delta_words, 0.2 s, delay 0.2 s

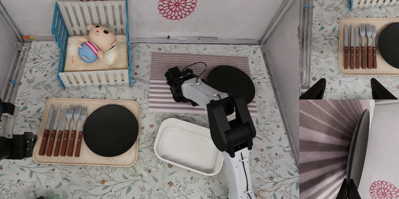R 276 818 454, 81 48 34, 44 -88 19, 5. L -360 666 204, 2 85 53, 100 0 -3, 73. Camera 858, 2 89 45, 100 -3 0

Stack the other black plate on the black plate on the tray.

R left 3 up 67 near 2 tipaway 1 ccw 2 tipright 2 close 5 L right 0 close 1
